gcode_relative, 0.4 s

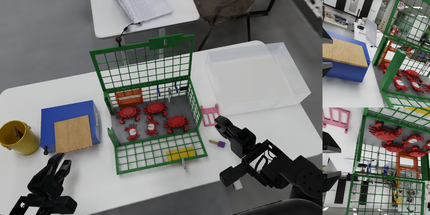R 417 -202 149, 90 33 -29, 25 15 96, 29. L 436 316 102, 84 -44 -31, -44 -24 -87, 30. Camera 153 62 863, 46 -11 -88, -24 -97 0

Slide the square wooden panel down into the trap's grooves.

T1 G91 G1 X0.0 Y0.0 Z0.0 A0.0 B0.0 C0.0 S28.5
T2 G91 G1 X1.3 Y0.6 Z-15.6 A2.5 B-2.5 C-4.0 S29.6
